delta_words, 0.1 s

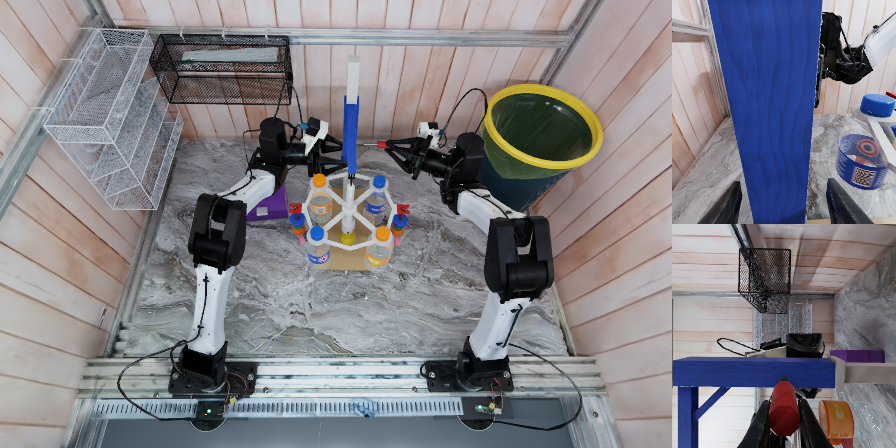R 139 685 621, -90 -1 43, 0 100 1, 16. L 23 721 624, 100 0 -3, -3 1 -100, 55. Camera 947, 1 86 50, 100 -1 0

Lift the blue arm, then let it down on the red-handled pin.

R close 16 L right 11 down 1 away 2 ccw 1 close 1
